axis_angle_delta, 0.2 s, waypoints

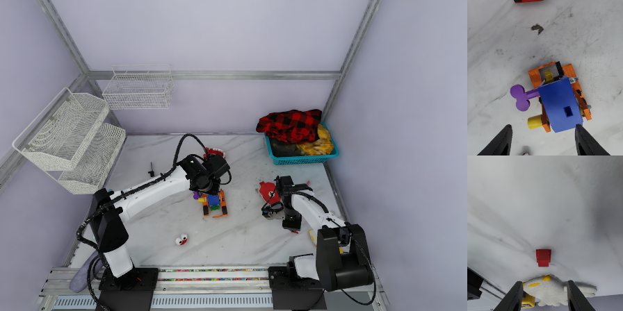R 184 -319 61, -5 -24 -97, 97 -24 1, 44. L 297 32 169, 39 5 -92, -17 -98 -13, 61. Camera -105 -70 883, 62 -1 -79, -1 -100 1

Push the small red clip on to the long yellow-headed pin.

right position: 0.0 0.0 0.0; rotation: 0.13 -0.99 0.00 0.1
left position: -0.3 -0.2 -0.1; rotation: -0.10 0.16 -0.98 15.9; gripper: 6.2
